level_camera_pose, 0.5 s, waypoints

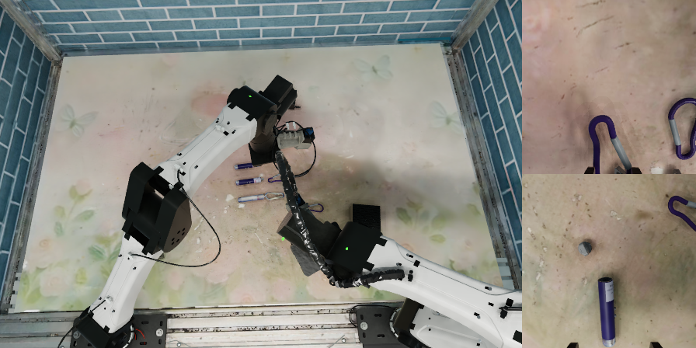R 95 758 115, -11 97 22, 88 -1 48, 40. L 5 789 337, 13 99 3, 15 1 -99, 20. Camera 828, -1 94 34, 100 2 0
R524690279489597522588499548040 L501697334513599503515501401020

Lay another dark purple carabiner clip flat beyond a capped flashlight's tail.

R524689279489597522588499548040 L501701333515599502514500401000
